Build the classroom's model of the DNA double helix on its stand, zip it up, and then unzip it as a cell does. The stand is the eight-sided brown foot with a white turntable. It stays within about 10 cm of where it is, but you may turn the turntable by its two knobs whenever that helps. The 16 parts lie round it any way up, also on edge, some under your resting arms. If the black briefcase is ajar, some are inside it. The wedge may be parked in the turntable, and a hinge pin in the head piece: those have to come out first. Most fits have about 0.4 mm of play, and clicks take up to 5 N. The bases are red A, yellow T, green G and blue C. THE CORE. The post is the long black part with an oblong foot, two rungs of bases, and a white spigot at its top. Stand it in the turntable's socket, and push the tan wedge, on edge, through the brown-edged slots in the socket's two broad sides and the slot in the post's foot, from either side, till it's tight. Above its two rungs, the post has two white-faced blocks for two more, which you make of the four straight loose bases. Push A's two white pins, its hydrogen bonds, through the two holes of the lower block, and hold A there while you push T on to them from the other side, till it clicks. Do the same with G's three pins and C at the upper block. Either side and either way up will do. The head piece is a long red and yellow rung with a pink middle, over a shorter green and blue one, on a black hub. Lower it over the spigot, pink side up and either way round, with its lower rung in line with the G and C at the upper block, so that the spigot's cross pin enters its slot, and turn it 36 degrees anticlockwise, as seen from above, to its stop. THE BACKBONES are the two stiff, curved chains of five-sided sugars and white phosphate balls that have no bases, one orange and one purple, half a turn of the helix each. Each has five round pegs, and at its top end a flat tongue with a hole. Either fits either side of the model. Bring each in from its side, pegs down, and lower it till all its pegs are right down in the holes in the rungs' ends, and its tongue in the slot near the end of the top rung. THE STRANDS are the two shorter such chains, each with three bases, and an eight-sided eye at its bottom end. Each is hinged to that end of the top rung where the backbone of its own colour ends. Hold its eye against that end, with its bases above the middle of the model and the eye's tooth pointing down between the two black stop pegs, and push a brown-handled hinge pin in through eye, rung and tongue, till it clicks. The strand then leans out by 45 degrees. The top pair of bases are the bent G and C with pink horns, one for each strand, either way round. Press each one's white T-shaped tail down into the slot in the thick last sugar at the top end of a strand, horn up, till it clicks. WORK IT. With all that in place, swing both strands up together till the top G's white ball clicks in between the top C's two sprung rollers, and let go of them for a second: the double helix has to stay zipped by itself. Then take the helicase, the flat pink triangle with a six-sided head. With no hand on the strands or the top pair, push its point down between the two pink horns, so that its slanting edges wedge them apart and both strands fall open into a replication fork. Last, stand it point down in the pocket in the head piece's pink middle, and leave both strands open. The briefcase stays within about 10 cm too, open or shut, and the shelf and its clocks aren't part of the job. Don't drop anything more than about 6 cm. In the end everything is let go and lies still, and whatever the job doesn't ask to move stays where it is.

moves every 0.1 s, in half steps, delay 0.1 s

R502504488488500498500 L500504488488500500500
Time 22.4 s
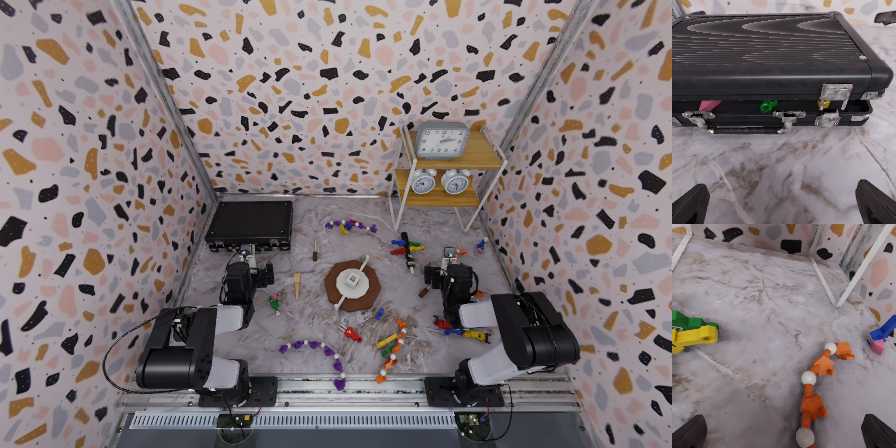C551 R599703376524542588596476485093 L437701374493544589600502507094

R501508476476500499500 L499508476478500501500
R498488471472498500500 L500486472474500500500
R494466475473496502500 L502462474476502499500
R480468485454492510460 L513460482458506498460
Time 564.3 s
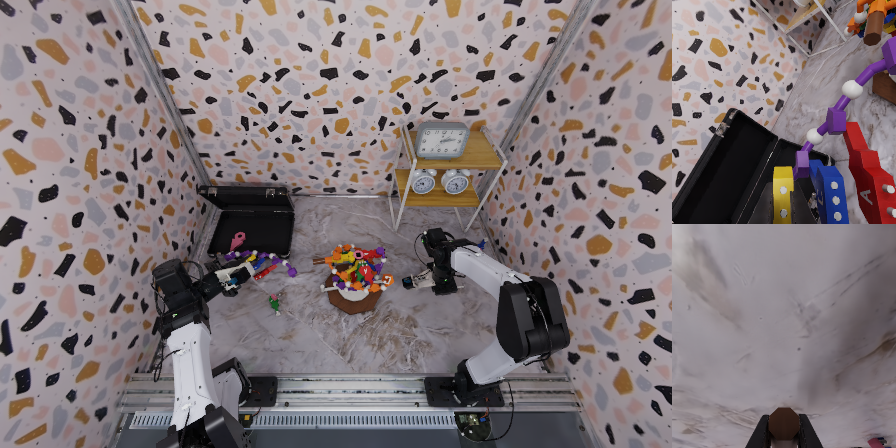C551 R588706355522597510497490599015 L447658353559522578544572447011

R474498541544584547490 L534452570499498522490
R474496539540580548490 L533470549500498516490
R474494539536574548490 L522484529501498510490
R476490539534570547490 L517488523499498508490
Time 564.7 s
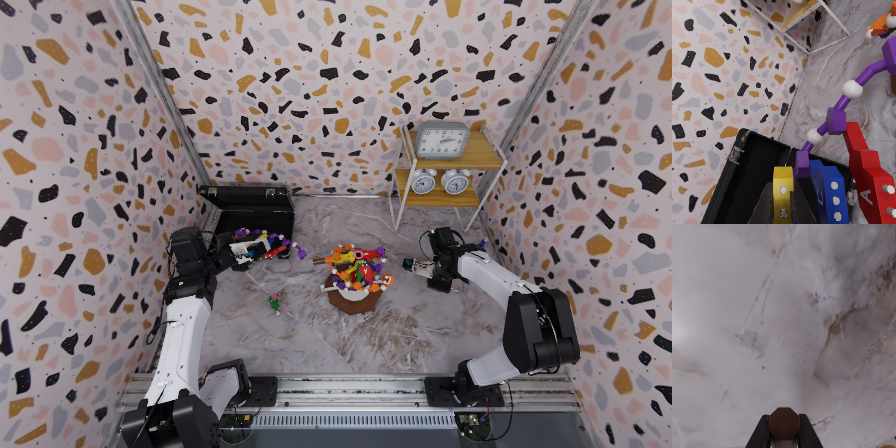C551 R585704359510596524543474586015 L455650364559529576533576445011

R476488539532566547490 L511488522499498506490
R478486537532562547490 L513484520501498506490
R480484538529560549490 L515486520503498507490
R480480538529556549490 L516488518503498507490
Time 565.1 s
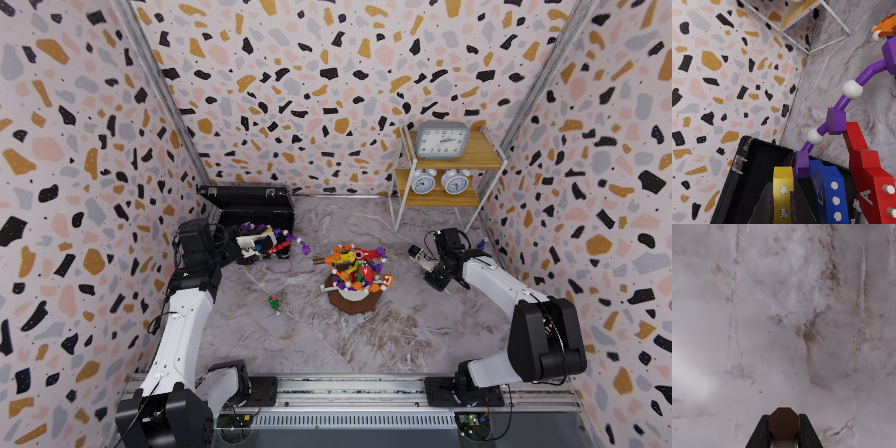C551 R583702362502594534569474568015 L457649367558531575531577444011

R480478540527554548490 L516490518
R480476540527552550490 L513488520503498505490
R480474540527552552490 L513486520505498505490
R480472540526552554490 L515482520505498505490
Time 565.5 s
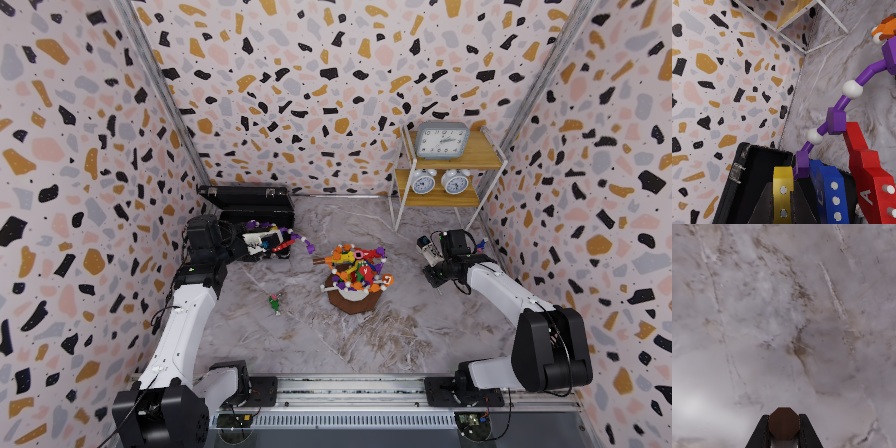C551 R582699366493589545590486541015 L460649369558533574529577443011

R480466540528552559490 L515480520507498505490
R480462542527552563490 L515478522507498505490
R480454544528554569490 L517480523507498505490
R477448545530556575490 L519480523507498505490
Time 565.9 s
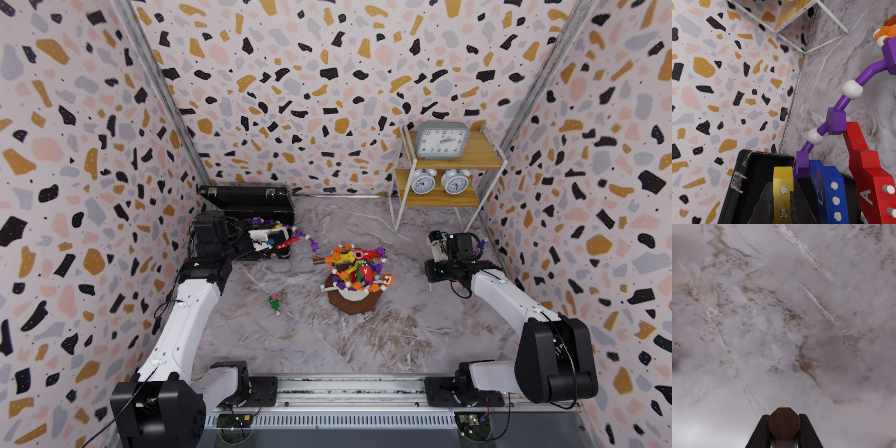C551 R580696369485582556599507515015 L464649371558534574526578443011

R478440543528556583490 L521480521509498505490
R478434539528556589490 L521478521509498505490
R480426538527552593490 L521478523509498505490
R479422533527548595490 L521478523509498505490
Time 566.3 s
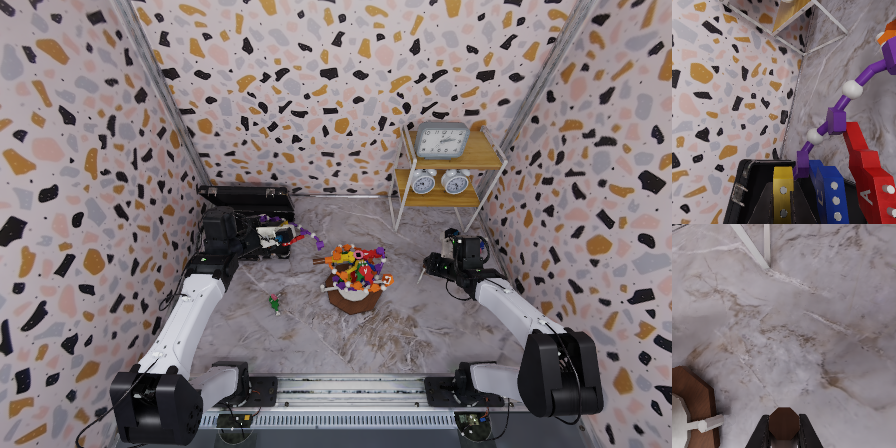C551 R578691372477571566592538491015 L467648373558535574524579443011

R480418527524542596490 L519478523509498505490
R480416523522538596490 L521478523509498505490
R484414516520532596490 L521476521510498503490
R484414512518528596490 L521476521510498503490
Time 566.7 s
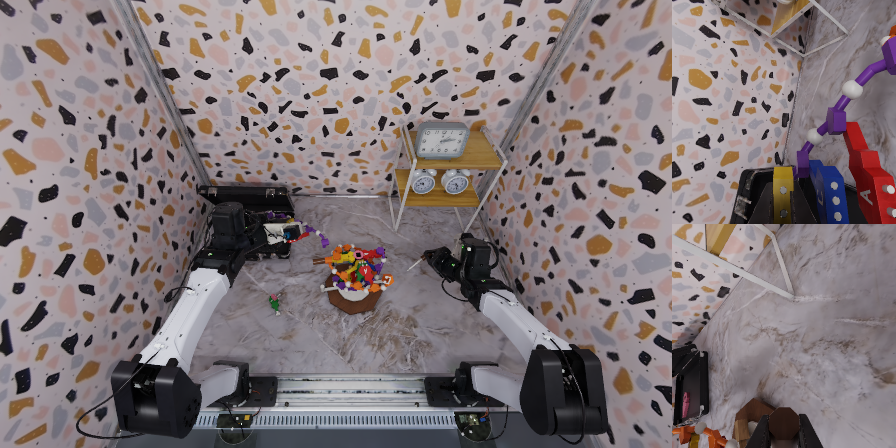C551 R577682373468555577563573475015 L471648375557536573521580444011

R487420504518520587490 L521478519510498503490
R488426498517516579490 L521478519512498504490
R492440497515510563490 L524478518512498504490
R495448495513506548490 L523476520510498503490
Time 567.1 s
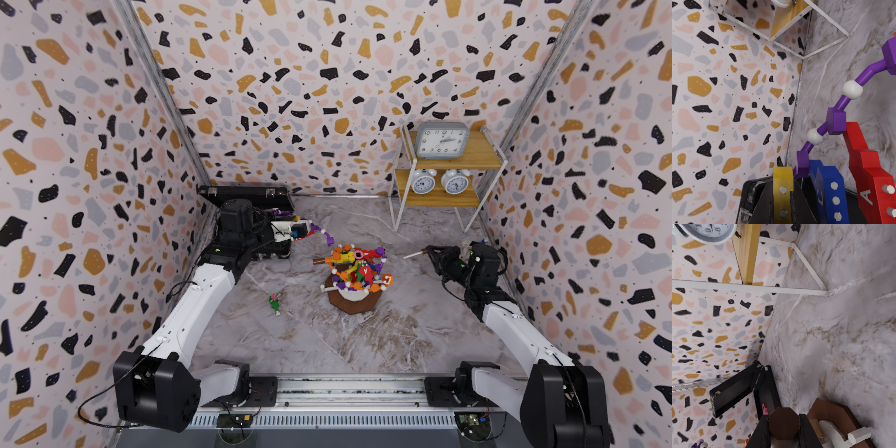C551 R576675372461538584526592470015 L475648377557537573519581444011

R496458499514502532490 L514476516510496501490
R495468503514500518490 L504476515510496499490
R495474505515498510490 L499480510508496499490
R497478506514498504490 L499482508508498499490
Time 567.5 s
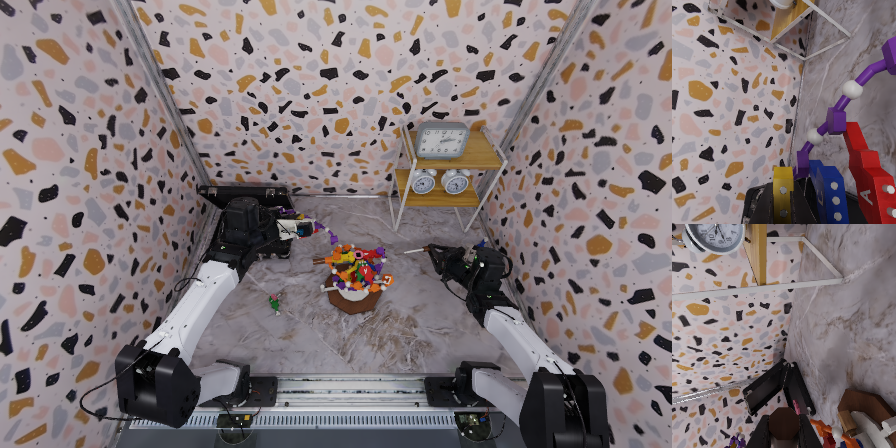C551 R576672371458532585510595469015 L478647378557537574518582445011

R497480504514498502490 L501482508508498499490
R499482504514498502490 L501482508508498499490
R499482504512498502490 L501484506506498499490
R499482506512500500490 L501488504
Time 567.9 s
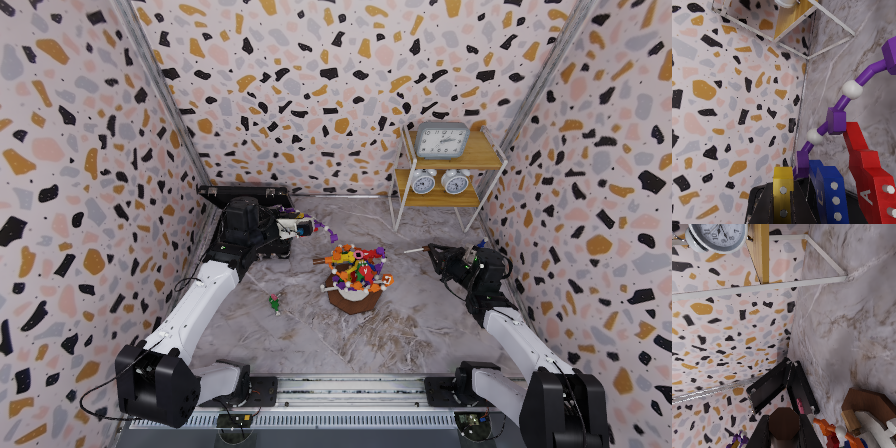C551 R575671371457530585508595471015 L477646379556535575518583447011

R499484506510500499490 L502490502
R499490504 L502494502
hold
hold
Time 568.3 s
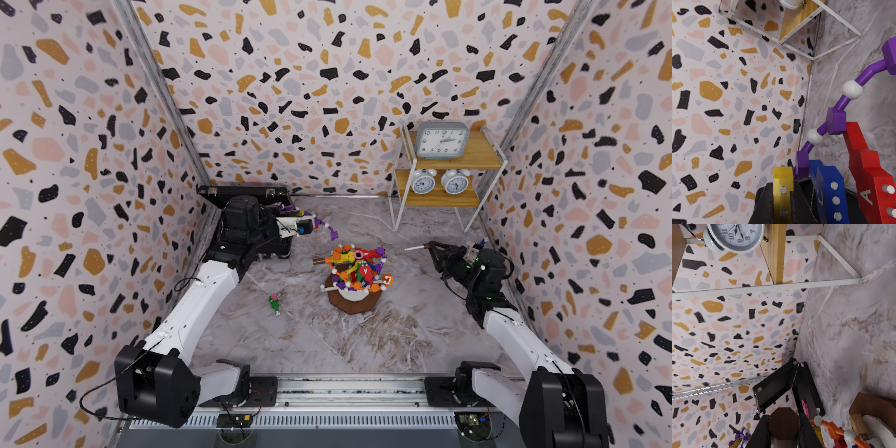C551 R575669372457525587508597476015 L478644379556534576519584449011

R500504500
R500506500
R500506500
R500506500
R500504500
R500504500
R500504500
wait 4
R501500496497500506490 L506500503502498502490
R501496494498502512490 L511496508
R501498494499502510490 L532492515505498505490
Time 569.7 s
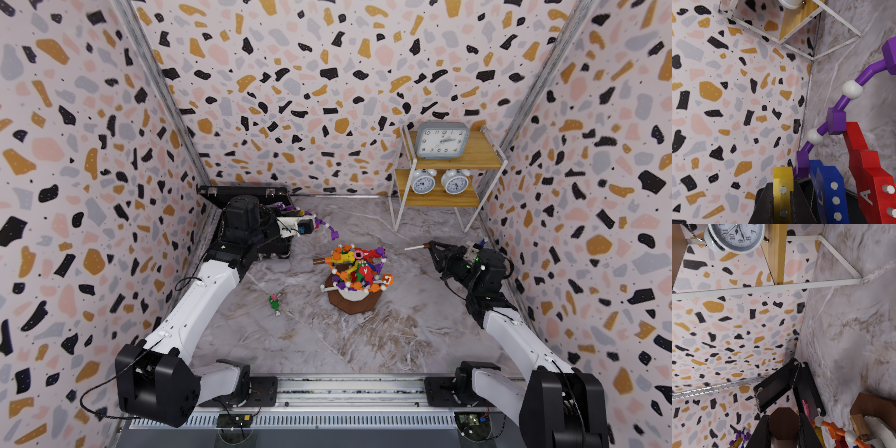C551 R575669372457525587507597475015 L478644379556534576518584449011

R501494494499500506490 L546488519507496507490
R500486498 L558488518507498507490
R500484498 L560488519509498507490
R502484498 L546486515509498505490
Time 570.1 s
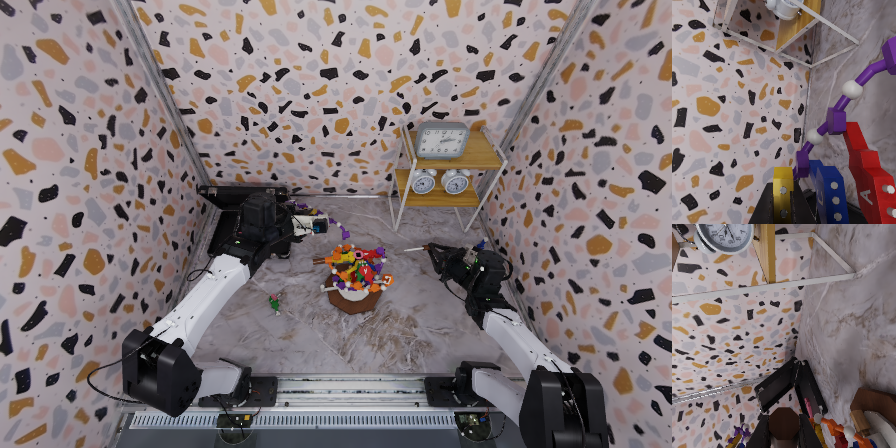C551 R575671372457526586504596473015 L488644381557535575514585449011

R502484498 L537488511508496503490
R502486500 L527488508508496501490
R500490500 L527486508508496501490
R500494502 L527486508508496501490
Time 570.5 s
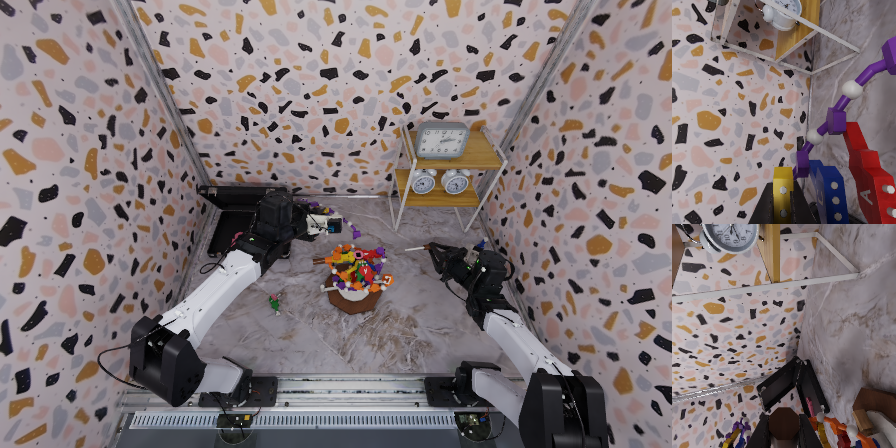C551 R575669371457525587504596474015 L495643381556535575512586451011

R500494502 L529486508508498501490
R502492502 L529486508508498501490
R502494502 L529486508508498501490
R502492502 L527488506506498501490
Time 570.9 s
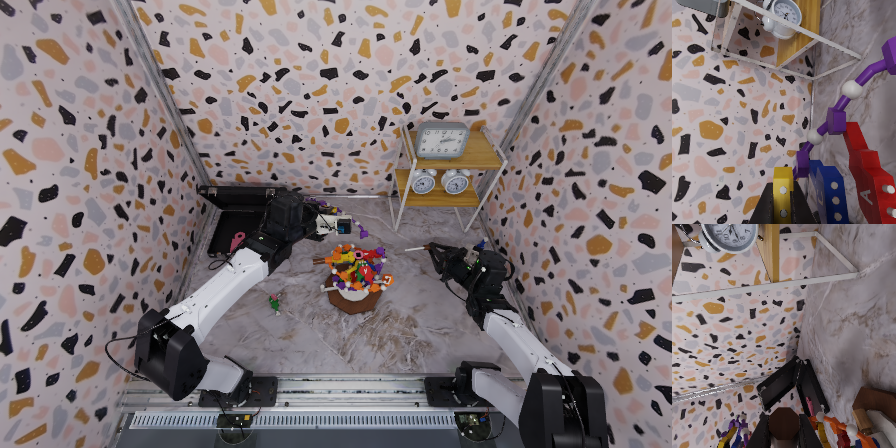C551 R575669371457525586504596474015 L501643381557534575510587452011

R500494502 L525488506506496499490
R500496502 L521488505506496499490
L521488505508496499490
L521488505508496499490
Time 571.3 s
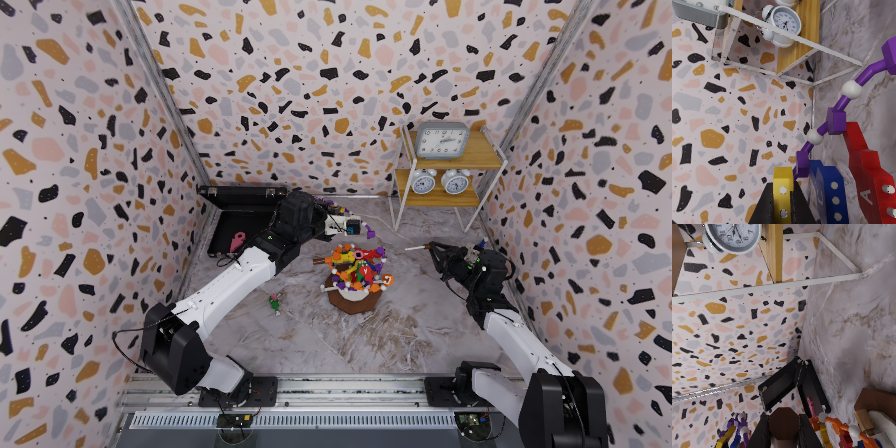C551 R575669371457525587504597474015 L507642381557534575509588454011

L524488503508498499490
L523484505508496499490
L523482507508496499490
L528484504510496497490
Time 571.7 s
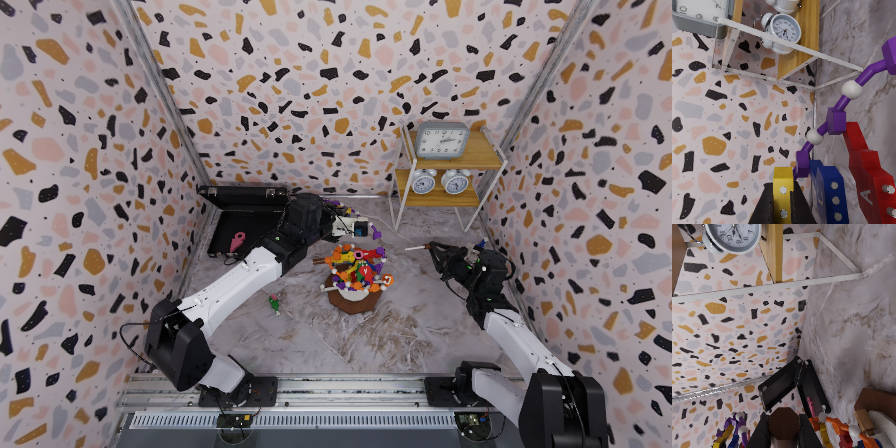C551 R575669371457525587504597474015 L512642380557533576508589455011

L532490503510496497490
L537494497510496497490
L539496498510496497490
L535510493508498497490
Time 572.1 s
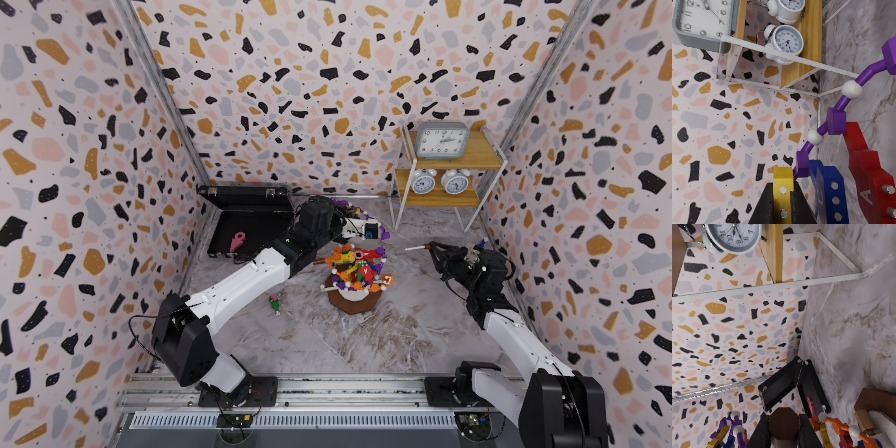C551 R575669371457525587504597474015 L518642379557531576507591458011

L529522492508498497490
L521530493506498499490
L515540494
L509538495
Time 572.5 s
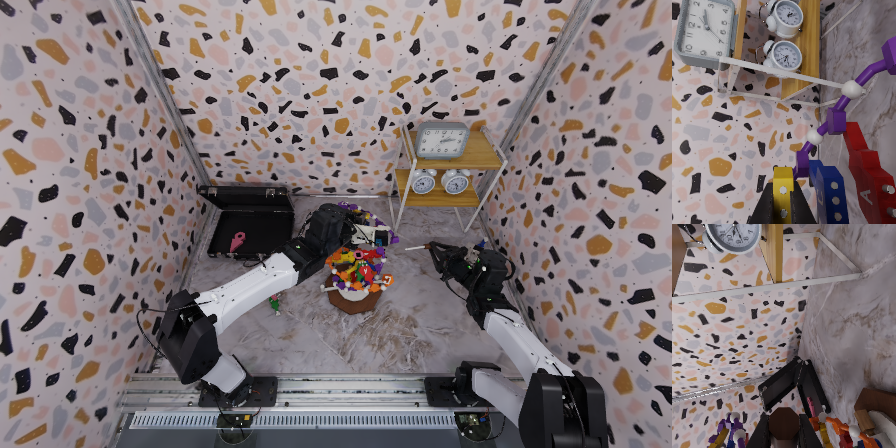C551 R575669371457525587504597474015 L523644376559528576507592461011

L505532497
L503528496502498500490
L503526496
L503528496500500502490
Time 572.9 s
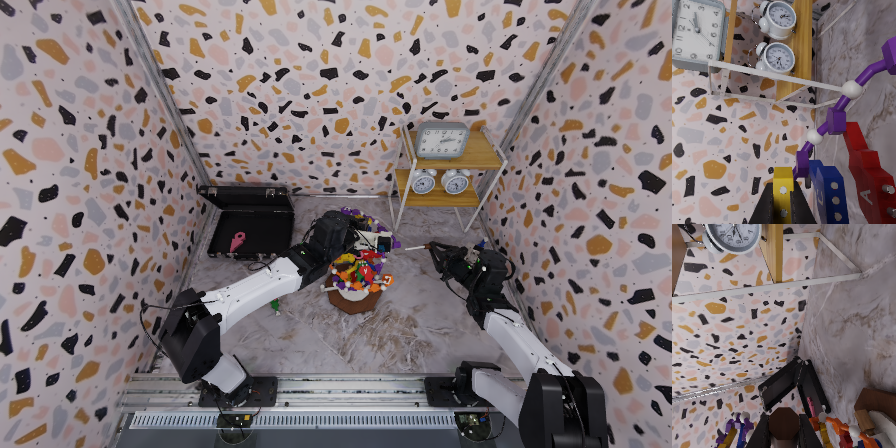C551 R575669371457525587504597474015 L525647375559528576507592461011

L503530496
L503530496
L500528498
L498524500
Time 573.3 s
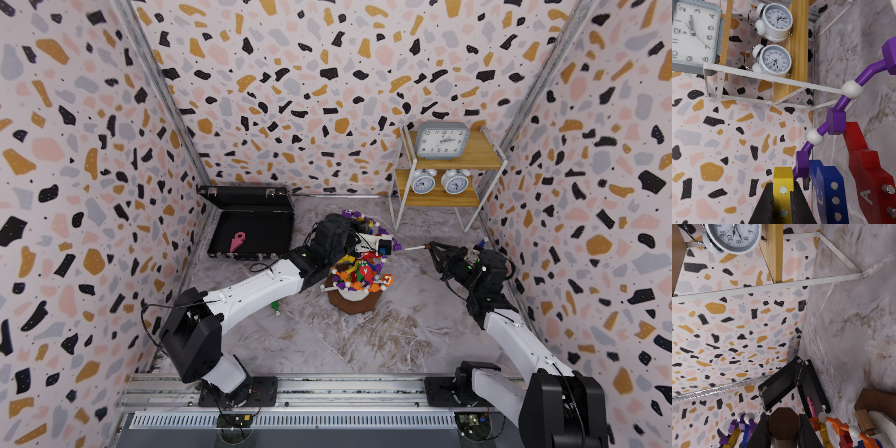C551 R575669371457525587504597474015 L526649374559528576506592461011

L496518501
L496516501
L496516501
L496518501
